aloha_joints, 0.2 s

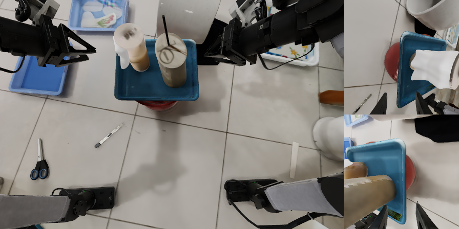R joints 13 114 117 -71 -25 25, 425 -131 236, 24 50 -83, -4 -85 -53, 38. L joints 0 112 115 -73 36 -14, 434 209 245, 29 -58 -76, 3 -79 61, 38. Camera 203 -1 557, 19 -3 -98, -4 -100 2
[-0.007, 1.954, 2.010, -1.268, 0.626, -0.251, 0.41, 0.236, 1.985, 2.042, -1.232, -0.440, 0.443, 0.41]

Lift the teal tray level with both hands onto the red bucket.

[-0.009, 1.956, 2.018, -1.271, 0.641, -0.241, 0.42, 0.228, 1.967, 2.054, -1.226, -0.413, 0.432, 0.42]
